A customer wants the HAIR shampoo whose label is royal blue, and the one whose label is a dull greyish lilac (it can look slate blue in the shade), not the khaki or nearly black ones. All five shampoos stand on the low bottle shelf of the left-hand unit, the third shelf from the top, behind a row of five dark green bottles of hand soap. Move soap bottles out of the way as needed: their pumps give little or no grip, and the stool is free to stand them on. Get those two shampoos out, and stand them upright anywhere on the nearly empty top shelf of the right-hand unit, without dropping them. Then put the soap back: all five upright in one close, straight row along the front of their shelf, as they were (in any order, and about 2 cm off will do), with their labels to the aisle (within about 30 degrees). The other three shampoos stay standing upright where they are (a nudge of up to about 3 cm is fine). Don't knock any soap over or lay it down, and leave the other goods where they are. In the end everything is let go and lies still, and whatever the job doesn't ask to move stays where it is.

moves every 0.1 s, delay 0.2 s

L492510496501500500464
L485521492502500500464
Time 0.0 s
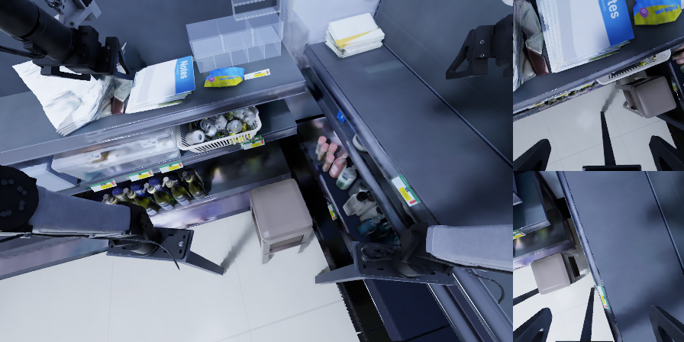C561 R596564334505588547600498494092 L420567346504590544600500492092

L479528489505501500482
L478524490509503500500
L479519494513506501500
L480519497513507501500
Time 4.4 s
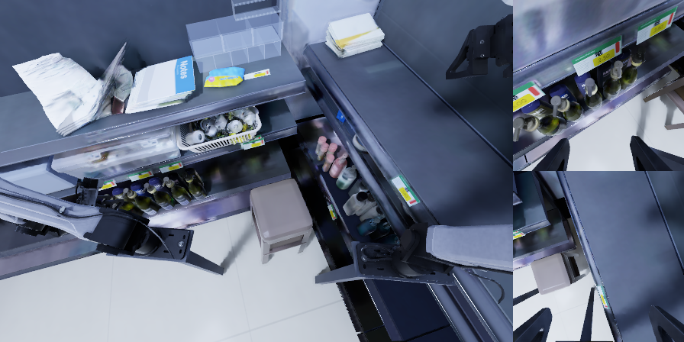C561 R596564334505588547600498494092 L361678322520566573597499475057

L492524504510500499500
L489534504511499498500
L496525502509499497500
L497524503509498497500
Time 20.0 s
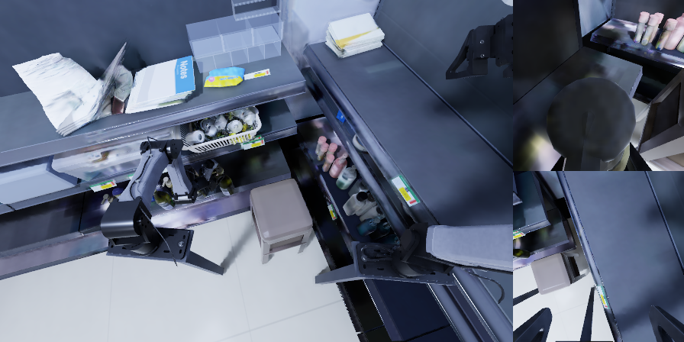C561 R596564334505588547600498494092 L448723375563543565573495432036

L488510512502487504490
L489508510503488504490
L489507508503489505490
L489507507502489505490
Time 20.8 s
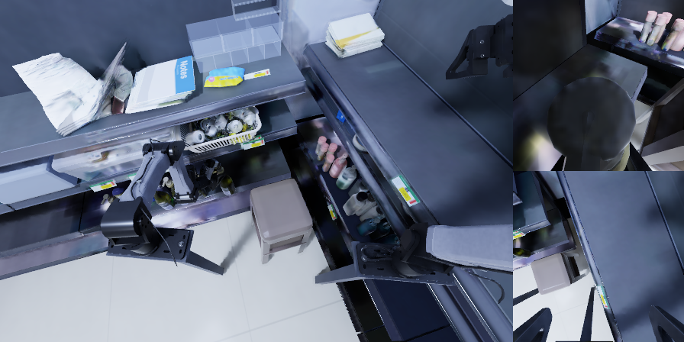C561 R596564334505588547600498494092 L448724377561543567575494434036

L489507504502490506490
L488507503501491505490
L487507503500492505490
L488506503499493505490
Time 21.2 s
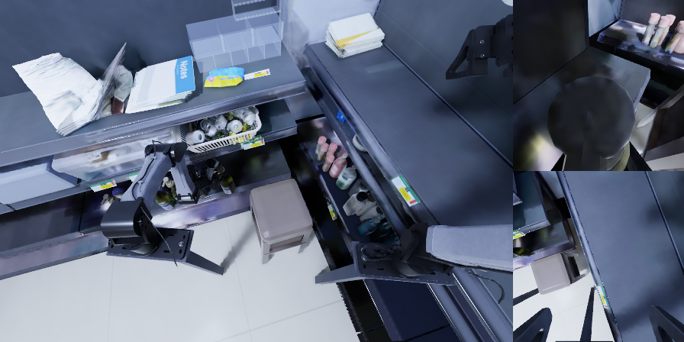C561 R596564334505588547600498494092 L448724377560541569577496436036

L489506503499493505490
L490506502499494504490
L492506501498496503490
L494506499498497502490
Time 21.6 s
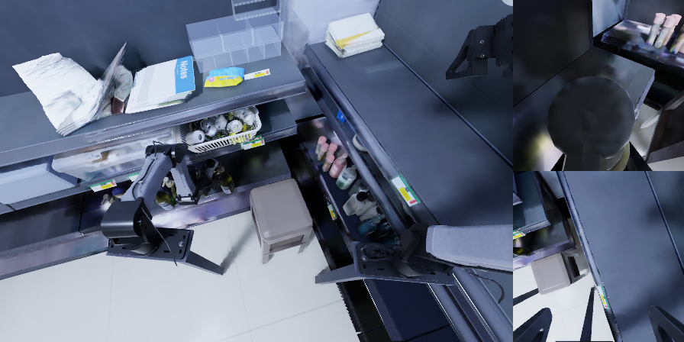C561 R596564334505588547600498494092 L447724378556542571579498439036

L497506497498499502490
L498506497
L499505497
L499505496
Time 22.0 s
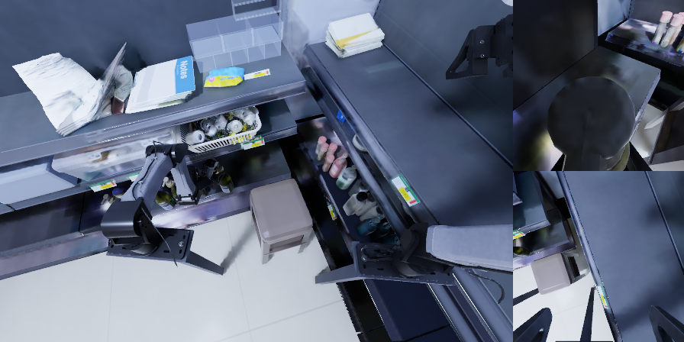C561 R596564334505588547600498494092 L446724379555542572580499440036

L499505496
L499505497
L499499501501500501524
L500492506504501500524
L495493492503501500521
L494491477501503497500
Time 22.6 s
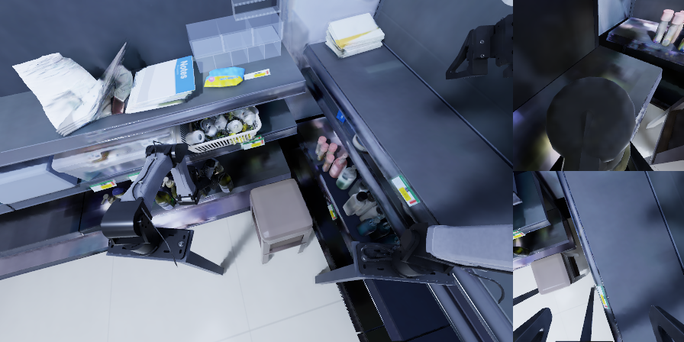C561 R596564334505588547600498494092 L445724380551543574581503442058

L490490465501507496500
L488488459502512495500
L494484462506517494500
L495483464507516493500
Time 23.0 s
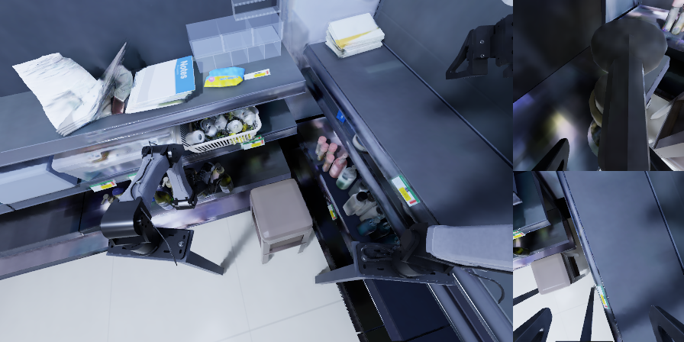C561 R596564334505588547600498494092 L438726371548549573583503444058

L494484464507514493500
L491486462505511492500
L500487470504511492500
L498490471503506491500
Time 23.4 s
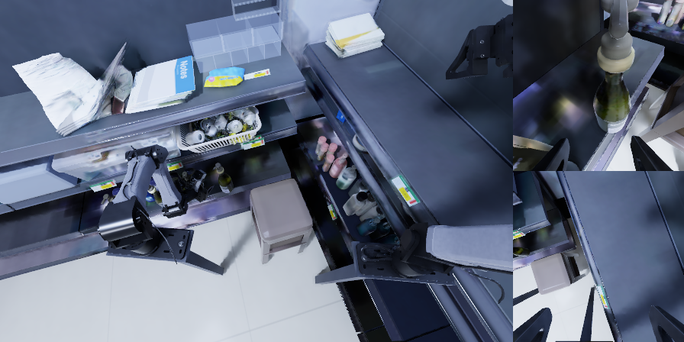C561 R596564334505588547600498494092 L427725361548547574582506443058

L494491471503502490500
L486493467502497489500
L493492473502499489500
L494490477503499490500
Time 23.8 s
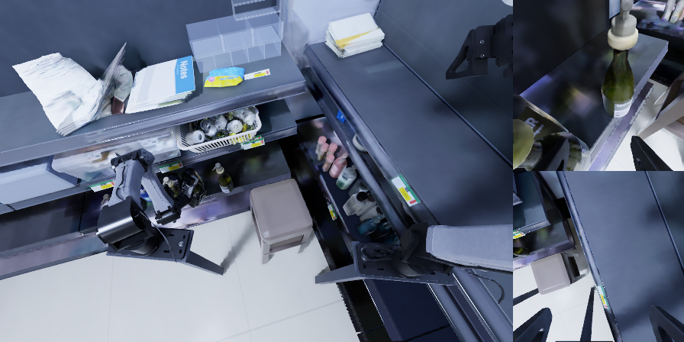C561 R596564334505588547600498494092 L420726355543547577585507448058

L491489479504499491500
L484490474504496490500
L493491479503498489500
L496492480504499489500
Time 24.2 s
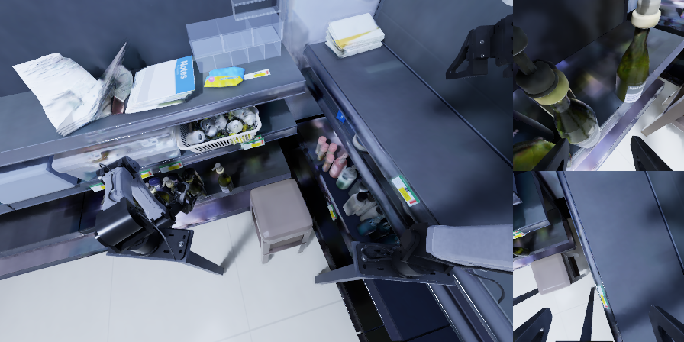C561 R596564334505588547600498494092 L407726348530547583592508462058

L495493481504499488500
L486493478504495488500
L480493479504493488500
L479492484505493489500
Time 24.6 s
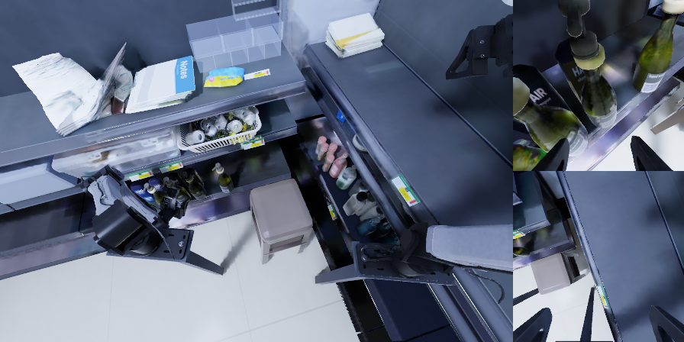C561 R596564334505588547600498494092 L399728343522548585595508471058

L478491488507494490500
L473490492508493491500
L469489494509492491500
L468488495509492492500
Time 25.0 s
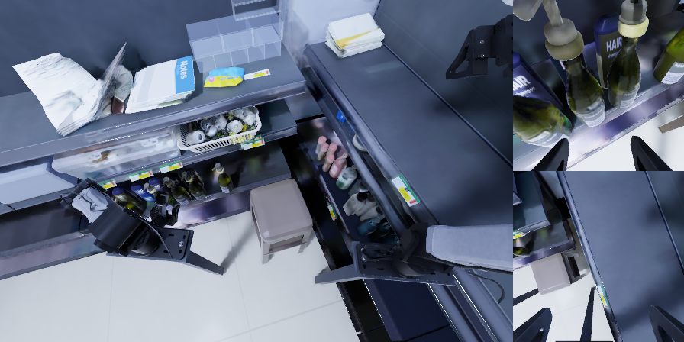C561 R596564334505588547600498494092 L386730335507549587599506489058

L466488496509492492500
L465487496509491492500
L463486497510490492500
L461486498510489492500
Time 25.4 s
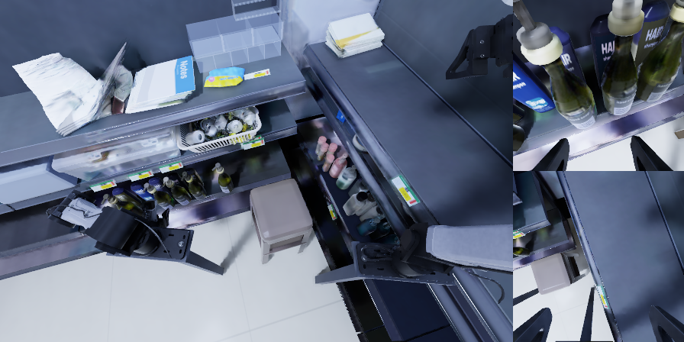C561 R596564334505588547600498494092 L374731331494549587600507503058

L459487498510489492500
L458488498509488492500
L461489506509489493500
L467490514508492493500
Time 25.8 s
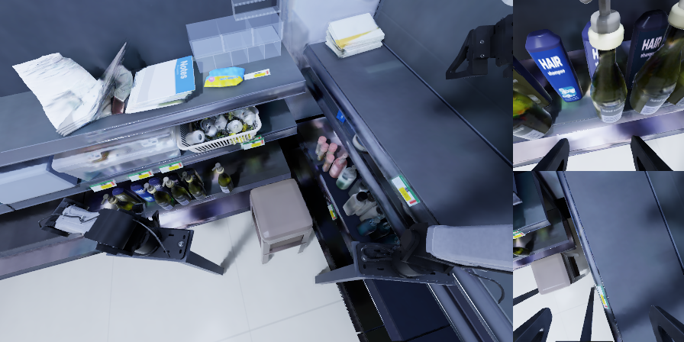C561 R596564334505588547600498494092 L362731328482547586598507517058

L473490518509494493500
L480490519509496494500
L490490518509498494500
L498491518508500494500
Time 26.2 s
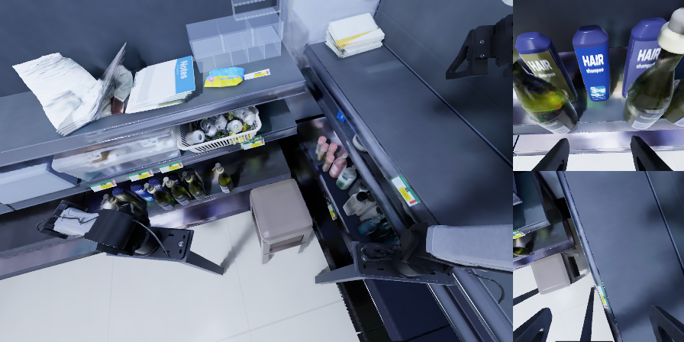C561 R596564334505588547600498494092 L348732329471547584595506530058

L503492519508502495500
L504491520508503496500
L503490520509504496500
L502489519509504497500
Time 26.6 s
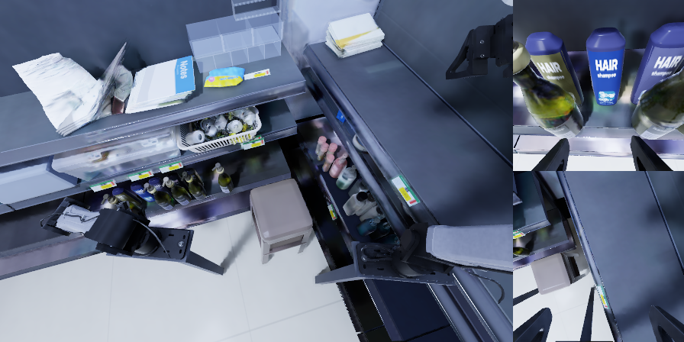C561 R596564334505588547600498494092 L347733331470548582595504532058

L502489519509504497500
L503490519508504497500
L506490516508505496500
L507490514508505496500
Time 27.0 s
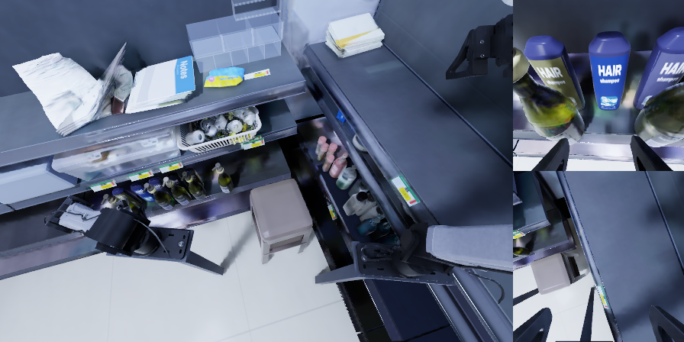C561 R596564334505588547600498494092 L345733334469547582594504533058

L508490511508505496500
L508490511508505496500
L508490512508505496500
L508490512508505496500
L508490511508505497500
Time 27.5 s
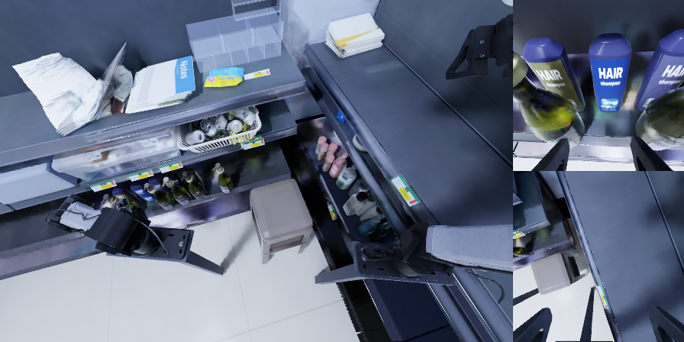C561 R596564334505588547600498494092 L345733335469547582594504533058

L508491509507505498500
L507493506506505499500
L506495504504504500500
L503496503502503500500
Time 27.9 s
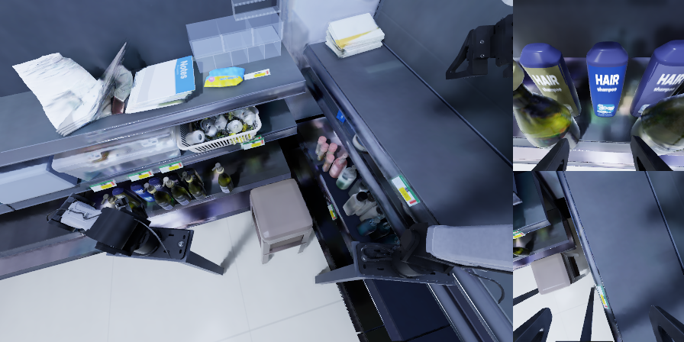C561 R596564334505588547600498494092 L346731337472544586595499531058

L501498501
hold
hold
hold
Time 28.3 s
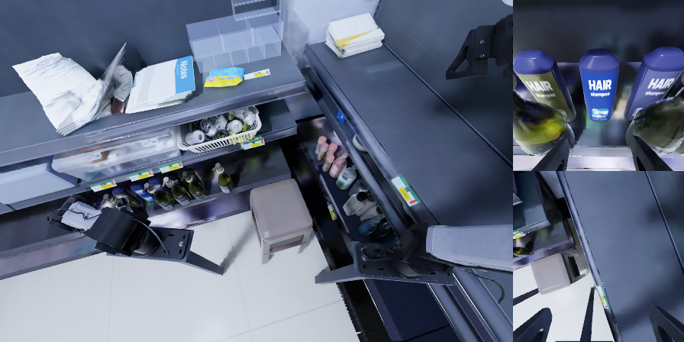C561 R596564334505588547600498494092 L347730337474542587596498529058

hold
L496501510499500500512
L493502520499500500512
L488503533499499501507
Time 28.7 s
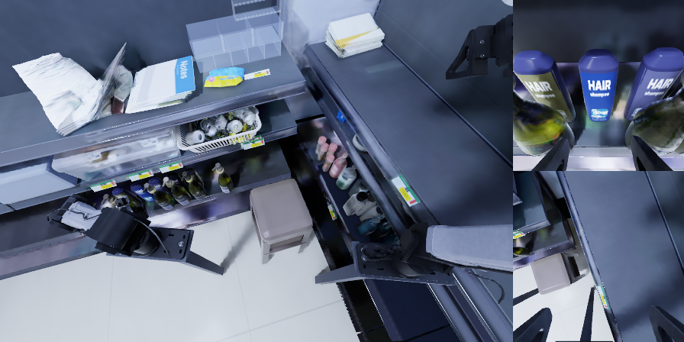C561 R596564334505588547600498494092 L347730339475541587596499528066

L485505536499497499500
L489509526498495497500
L492514517496494494500
L495517511495494493500
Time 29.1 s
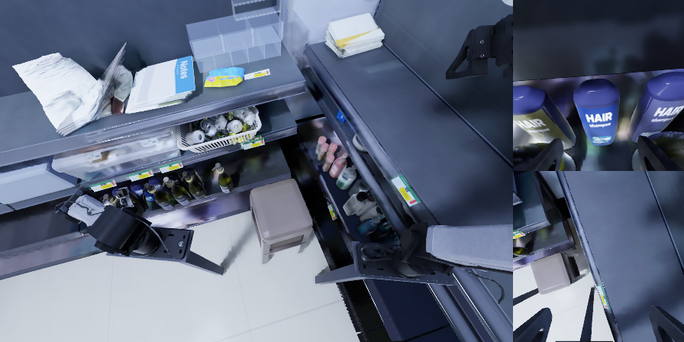C561 R596564334505588547600498494092 L342727352476537590597504524070

L495517511495494493500
L495515510496495494500
L496514505496495495500
L497514502496495495500
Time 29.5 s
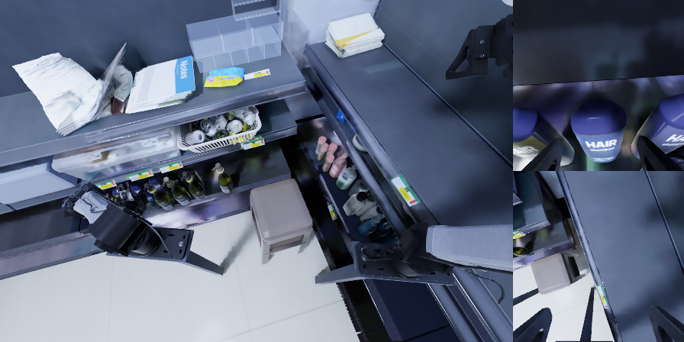C561 R596564334505588547600498494092 L341728357476538589597502525070

L498514502496495495500
L498513503496496496500
L498512504496496496500
L497512504496496496500
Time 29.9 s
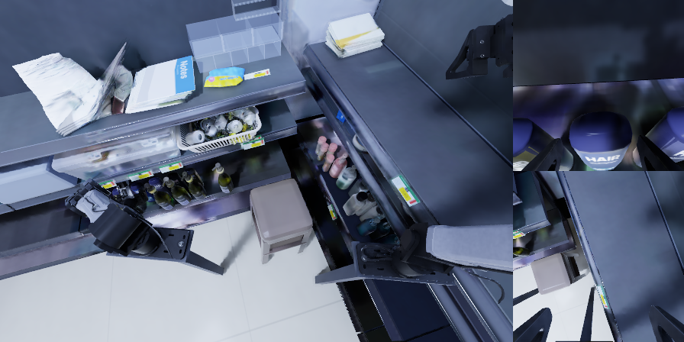C561 R596564334505588547600498494092 L340729360476539589597502526070

L497512503496496496500
L497512500496496496500
L499512497496496496500
L499512495496496496500
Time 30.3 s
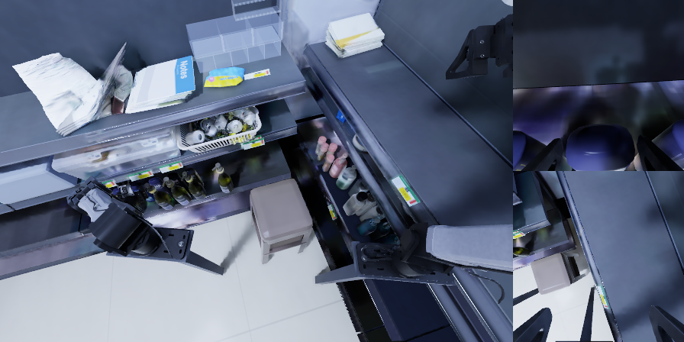C561 R596564334505588547600498494092 L339729362476539589597502526070

L499511495497496497500
L499511495497496497500
L499511496497496497500
L500509496497497497500
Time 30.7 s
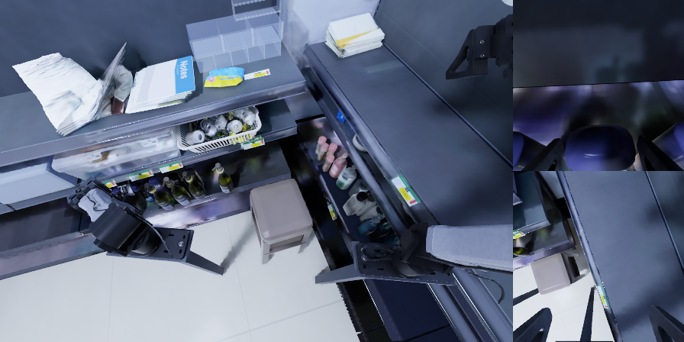C561 R596564334505588547600498494092 L339729362475540588596501526070

L500506498498498498500
L499503499
hold
hold
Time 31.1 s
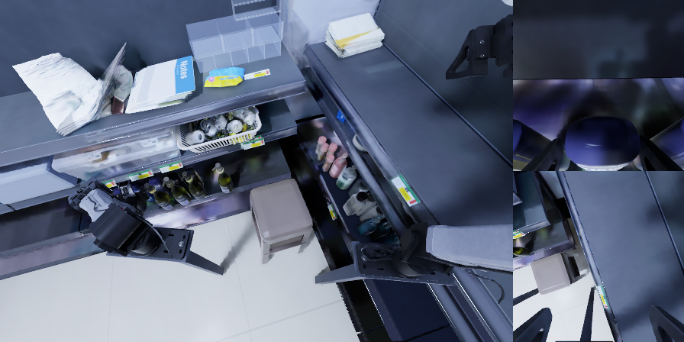C561 R596564334505588547600498494092 L339732361474543587596499529070

hold
hold
L501499500500500501460
L500499500500500501460
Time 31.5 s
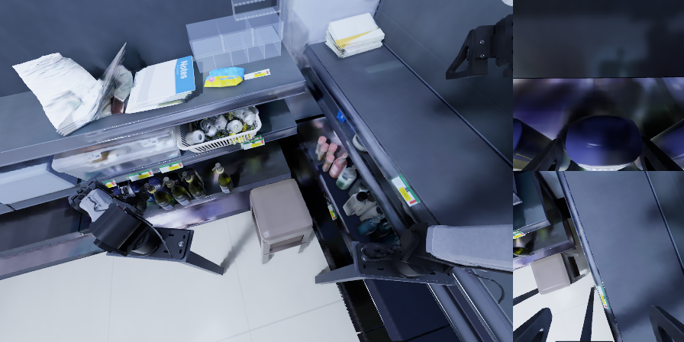C561 R596564334505588547600498494092 L339732361474543586596499529070

L500499500500500501460
L500499500500500500460
L500499500500500501460
R492507501502496501500 L499490497
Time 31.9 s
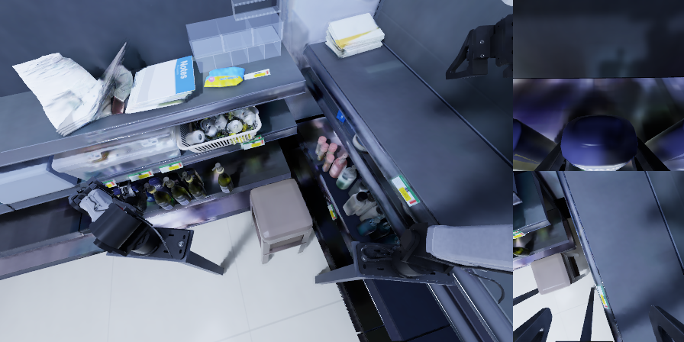C561 R596564334505588547600498494092 L339732361474543587596499529055

R485514503504492503500 L498481494
R474522505507486504500 L499477482
R467521509511481505500 L495473475
R471512511512483504500 L490474479503501503490
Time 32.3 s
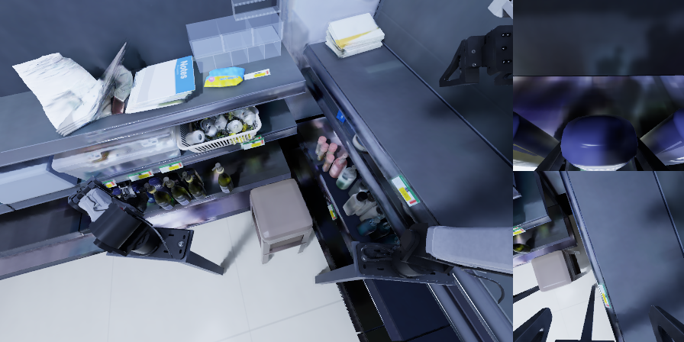C561 R592572332499589546600501500092 L344732356475547585595497530055

R472509514513483505500 L489471476505501505490
R470510516514483505500 L490468474505503507490
R470513513513483506500 L491466475505504508490
R469512513513482506500 L490463474507506510490
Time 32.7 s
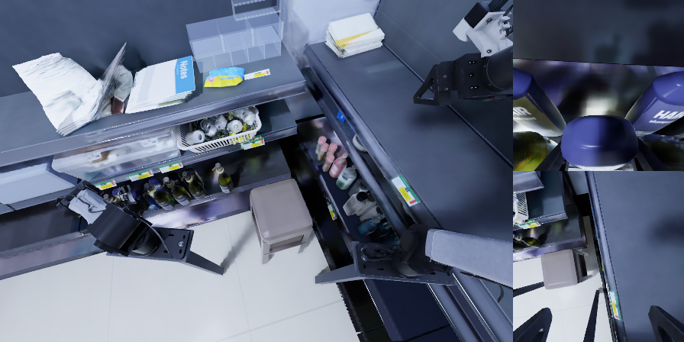C561 R584580333488585551599505515092 L347732345475550583594492533055

R470510514514482506500 L490463475508509512490
R468511514514481506500 L490459475509512513490
R475504511512486504500 L483458488509511514490
R475504511513485505500 L489457492510516514490
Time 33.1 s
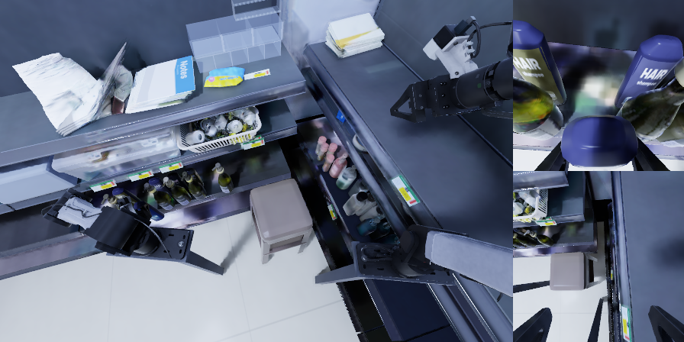C561 R576587335476581553595509529092 L352732331476552582594490534055

R472506512514484505500 L499459491509520513490
R469511510513483506500 L509461487509522511490
R466513510513481507500 L522464494509523508490
R465512512515480507500 L531466505509526506490
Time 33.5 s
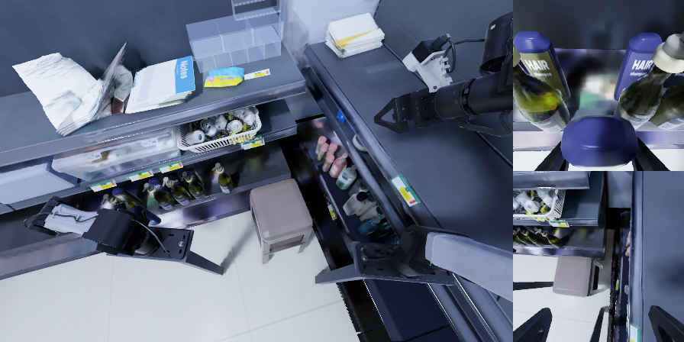C561 R570594336466577554590511542092 L354727325483550585597495523055

R467509511515482507500 L532466513510525505490
R466509511515481507500 L535465518511526504490
R466510512515481507500 L536464521511525504490
R468511512514481507500 L534464520511524503490
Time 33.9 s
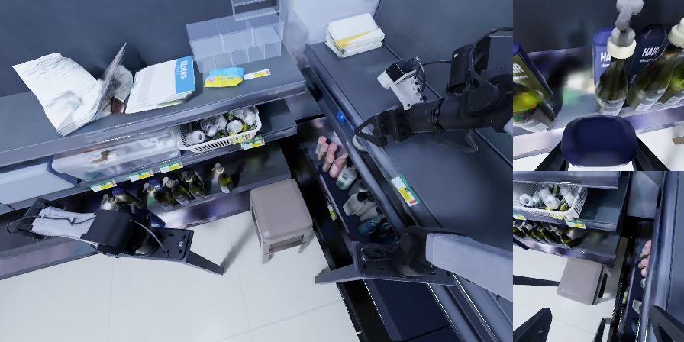C561 R561601337453570554582512556092 L366725326499551586600497503055

R467514511513481507500 L536463520512523501490
R465514511514480508500 L537463519512523500490
R466513510514481508500 L536464518512521499490
R465514509513481508500 L538461517512521498490
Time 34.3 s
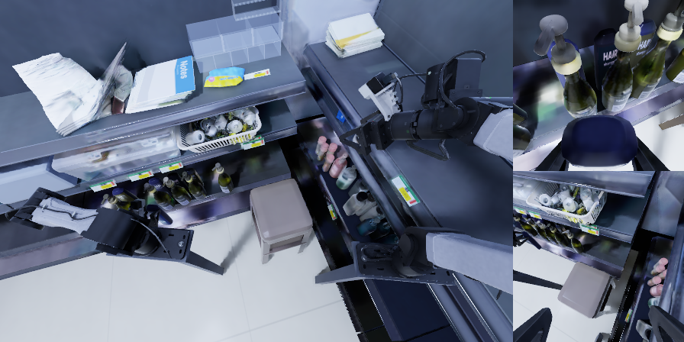C561 R554608338443565550573512567092 L376722329514551585599499484055

R464515509514481509500 L540459516511521497490
R465514508514481509500 L537457515511519496490
R464516506513481509500 L537453514511518495490
R463515507514481510500 L536451512511518494490
